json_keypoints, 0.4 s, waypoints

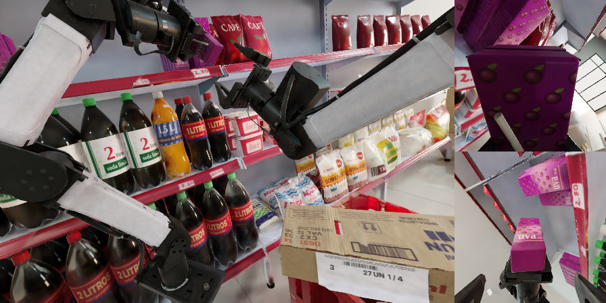R 217 174 878, 24 67 70, 6 71 -70, 91. L 232 246 955, 99 -12 -6, -4 -74 67, 41. Camera -210 -28 813, 83 48 -28, 45 -88 -19
{"right": {"points": [188.2, 93.0, 793.6, 213.4, 134.1, 916.8, 219.7, 213.3, 838.6]}, "left": {"points": [112.9, 259.9, 962.6, 230.5, 223.4, 975.7, 233.2, 268.6, 934.8]}}

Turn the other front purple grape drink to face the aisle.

{"right": {"points": [188.5, 101.4, 811.5, 210.7, 144.9, 934.4, 216.3, 223.1, 855.3]}, "left": {"points": [115.3, 257.7, 961.2, 233.0, 227.6, 965.7, 234.8, 256.2, 939.2]}}
